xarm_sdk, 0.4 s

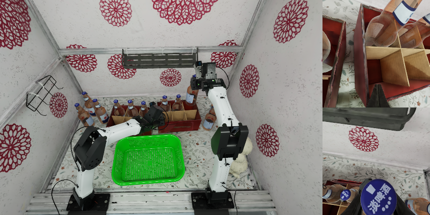R 551 -262 327, 81 15 -57, 19 -98 1, 40. L 421 -56 138, 66 -33 -67, -6 -92 38, 0. Camera -128 -63 865, 67 0 -74, -1 -100 -1
right.set_servo_cartesian([551.4, -262.4, 327.3, 178.8, -55.5, 12.1])
right.set_gripper_position(363)
left.set_servo_cartesian([421.4, -55.8, 138.0, 150.2, -39.2, 15.9])
left.set_gripper_position(0)

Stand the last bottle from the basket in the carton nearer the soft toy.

right.set_servo_cartesian([557.6, -263.3, 312.6, 178.6, -56.1, 12.7])
right.set_gripper_position(0)
left.set_servo_cartesian([414.8, -51.1, 123.1, 154.2, -37.3, 13.0])
